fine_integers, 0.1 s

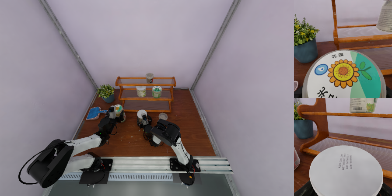R 344 -3 60, 94 35 -4, 35 -94 1, 81. L 352 195 140, 98 -14 -16, -14 -99 -1, 82. Camera -51 -62 780, 64 2 -77, 0 -100 -2
34351,-290,6036,-20712,-3875,-19990,8087,35199,19477,13999,23274,-1778,19738,8156

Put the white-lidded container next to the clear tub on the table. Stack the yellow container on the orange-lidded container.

34355,-300,6036,-20716,-3869,-19994,7577,35199,19477,13998,23262,-1765,19756,7687
